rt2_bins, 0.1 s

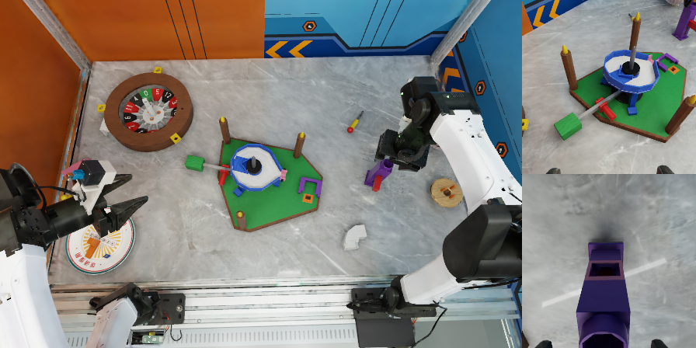R 326 -312 130, 0 0 -100, -38 -93 0, 55. L 225 259 271, 54 -71 -45, -79 -61 2, 54. Camera 33 21 837, 36 -1 -93, -3 -100 0

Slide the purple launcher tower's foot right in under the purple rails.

0 128 128 124 128 128 128 101 128 128 128 128 128 128 107
